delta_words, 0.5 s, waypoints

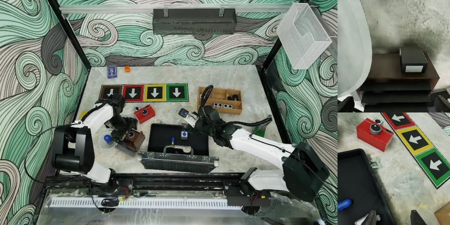R 70 752 413, -57 59 56, 51 -28 81, 37. L -206 829 367, 23 97 -11, 45 -1 89, 90. Camera 888, -1 85 52, 100 2 0

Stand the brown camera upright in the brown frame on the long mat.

R right 0 tipaway 0 open 1 L right 1 down 5 tipnear 1 open 1
